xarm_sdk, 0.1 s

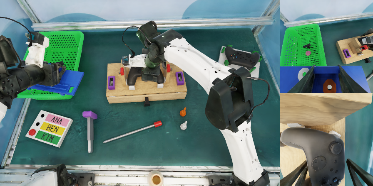R 443 16 92, 27 26 -93, 96 -2 27, 90. L 343 317 246, 73 -14 -67, -19 -98 0, 52. Camera 2 6 708, 47 5 -88, 2 -100 -5
right.set_servo_cartesian([442.8, 15.8, 91.9, 163.7, -14.7, 93.3])
right.set_gripper_position(846)
left.set_servo_cartesian([343.3, 317.4, 246.1, 179.8, -47.8, -10.6])
left.set_gripper_position(488)

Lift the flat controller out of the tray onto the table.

right.set_servo_cartesian([442.7, 15.8, 91.7, 163.7, -14.7, 93.3])
right.set_gripper_position(841)
left.set_servo_cartesian([343.3, 317.2, 246.2, 179.7, -47.9, -10.6])
left.set_gripper_position(430)
